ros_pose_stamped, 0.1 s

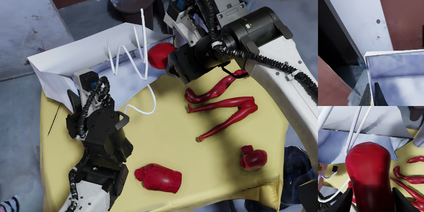R 393 -56 273, 38 51 -77, 49 -82 -30, 60. L 393 188 258, 88 47 -7, 41 -83 -38, 6. Camera 9 -10 861, 45 3 -89, -19 -97 -12
right_pose: {position: {x: 0.3933, y: -0.0558, z: 0.2735}, orientation: {x: -0.919, y: -0.208, z: -0.255, w: 0.219}}
right_gripper: {position: 0.0596}
left_pose: {position: {x: 0.3932, y: 0.1885, z: 0.2581}, orientation: {x: -0.730, y: -0.034, z: -0.617, w: 0.291}}
left_gripper: {position: 0.0060}

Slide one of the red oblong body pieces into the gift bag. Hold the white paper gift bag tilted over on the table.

right_pose: {position: {x: 0.3897, y: -0.0541, z: 0.2665}, orientation: {x: -0.918, y: -0.219, z: -0.237, w: 0.230}}
right_gripper: {position: 0.0183}
left_pose: {position: {x: 0.3926, y: 0.1920, z: 0.2561}, orientation: {x: -0.723, y: -0.063, z: -0.616, w: 0.307}}
left_gripper: {position: 0.0004}
